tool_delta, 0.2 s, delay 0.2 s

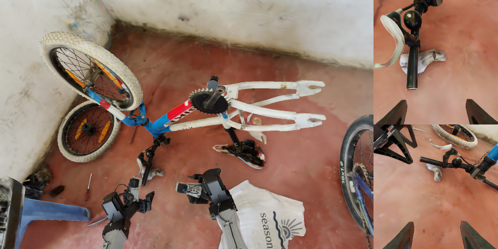R -248 993 237, -77 50 39, 25 -31 92, 63. L -461 1041 231, 22 68 70, 96 -1 -29, 77. Camera 1128, -23 87 45, 97 25 0

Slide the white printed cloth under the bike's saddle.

R500521451479486488499 L502567489494503507506
